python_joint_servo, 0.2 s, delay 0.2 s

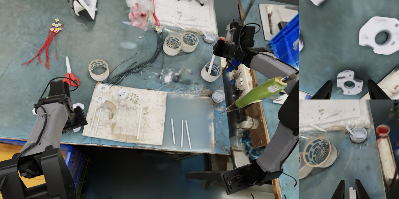R joints -6 122 93 -15 3 16, 571 -377 108, 70 -12 -70, -33 -93 -16, 18. L joints 0 116 79 -50 -2 -11, 378 321 15, 5 4 -100, 19 -98 -3, 59. Camera 141 162 755, 34 -21 -92, -27 -96 12
right.servo_j([-0.101, 2.121, 1.620, -0.268, 0.057, 0.274])
right.gripper.move(0.018)
left.servo_j([0.002, 2.017, 1.371, -0.864, -0.031, -0.189])
left.gripper.move(0.059)

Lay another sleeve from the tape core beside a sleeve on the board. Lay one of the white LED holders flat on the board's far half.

right.servo_j([-0.100, 2.128, 1.613, -0.281, 0.061, 0.271])
right.gripper.move(0.017)
left.servo_j([0.017, 2.069, 1.369, -0.827, -0.018, -0.176])
